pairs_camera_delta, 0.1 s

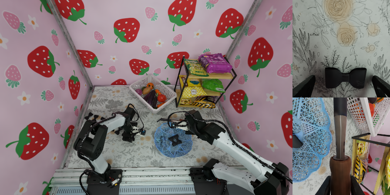R 249 154 801, -6 -4 100, 6 -100 -4, 30. L -93 266 905, 23 64 73, -25 77 -59, 91. Camera 885, 0 -63 -77

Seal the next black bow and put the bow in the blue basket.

R: position x=-3 y=-14 z=-1 rotation rx=+4.2 ry=+0.3 rz=+0.3 grip=-18 | L: position x=-1 y=+4 z=+4 rotation rx=-1.1 ry=-0.7 rz=+0.0 grip=+1
